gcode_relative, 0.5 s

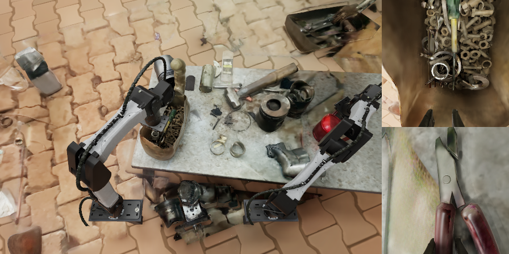R 450 -706 19, 46 -19 -86, -76 -59 -27, 19. L 288 150 162, 16 7 -98, -38 -92 -12, 20. Camera -123 6 951, 46 0 -89, 0 -100 0

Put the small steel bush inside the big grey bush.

T1 G91 G1 X0.0 Y0.0 Z0.4 A0.0 B0.0 C0.0 S0.0
T2 G91 G1 X3.7 Y0.9 Z-34.9 A0.2 B0.0 C0.7 S20.9
